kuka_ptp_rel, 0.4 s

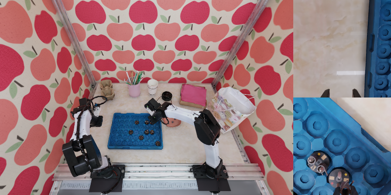R joints 47 118 89 -42 3 7, 328 28 51, 25 20 -95, 64 -77 1, 10. L joints 23 80 59 -58 6 22, 258 395 113, 24 0 -97, -2 -100 0, 26. Camera -128 80 875, 63 0 -78, 0 -100 0

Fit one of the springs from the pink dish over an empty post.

R: PTP_REL {A1 0.85, A2 1.38, A3 1.74, A4 -0.41, A5 0.29, A6 0.76}
R: GRIP(3.5)
L: GRIP(26.2)
